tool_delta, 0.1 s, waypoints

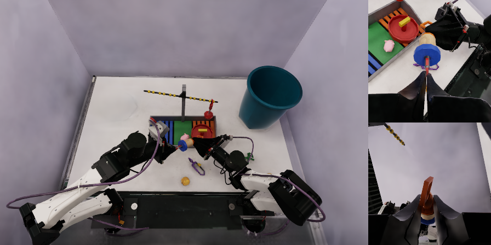R 67 783 357, -71 -6 70, -30 93 -22, 15. L -26 730 300, 77 37 53, 64 -32 -70, 0. Camera 987, 2 87 49, 100 -2 0

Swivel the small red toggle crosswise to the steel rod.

R500500500500500500485 L491498509501500499500
